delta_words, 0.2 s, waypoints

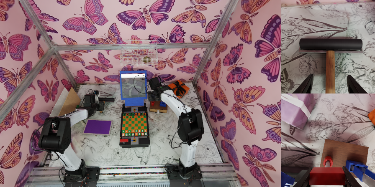R 93 738 555, -5 87 49, 100 1 9, 47. L -327 815 548, 3 71 70, 100 0 -5, 57. Camera 888, 0 78 63, 100 1 0

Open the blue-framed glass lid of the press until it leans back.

R down 22 away 2 tipaway 0 close 11 L right 0 tipaway 0
